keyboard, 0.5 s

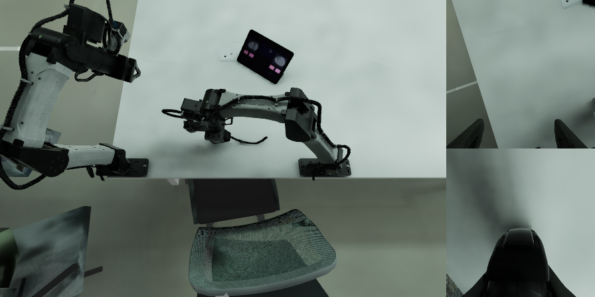R -27 793 324, 3 100 2, 9 -2 100, 43. L -307 572 459, 16 87 46, 94 0 -34, 76. Camera 856, 0 95 32, 100 0 0

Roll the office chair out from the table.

R> a37 r3 w2 j12 x43 L> x1
